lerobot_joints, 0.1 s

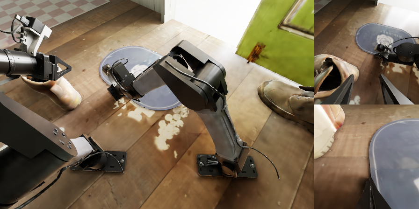R joints 55 127 77 12 1 5, 329 235 13, 46 62 -63, 77 -63 -7, 0. L joints 46 67 70 -68 39 53, 244 333 238, 67 -20 -71, -28 -96 1, 58. Camera -81 -4 546, 52 5 -85, 4 -100 -3
{"right_j1.pos": 54.7, "right_j2.pos": 127.3, "right_j3.pos": 76.6, "right_j4.pos": 12.3, "right_j5.pos": 0.8, "right_j6.pos": 4.7, "right_grip.pos": 0, "left_j1.pos": 45.9, "left_j2.pos": 66.5, "left_j3.pos": 69.6, "left_j4.pos": -68.0, "left_j5.pos": 39.3, "left_j6.pos": 53.0, "left_grip.pos": 63}

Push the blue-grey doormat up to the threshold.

{"right_j1.pos": 50.3, "right_j2.pos": 127.2, "right_j3.pos": 75.2, "right_j4.pos": 9.9, "right_j5.pos": 2.5, "right_j6.pos": 2.2, "right_grip.pos": 0, "left_j1.pos": 45.9, "left_j2.pos": 66.5, "left_j3.pos": 69.6, "left_j4.pos": -68.0, "left_j5.pos": 39.3, "left_j6.pos": 53.0, "left_grip.pos": 64}
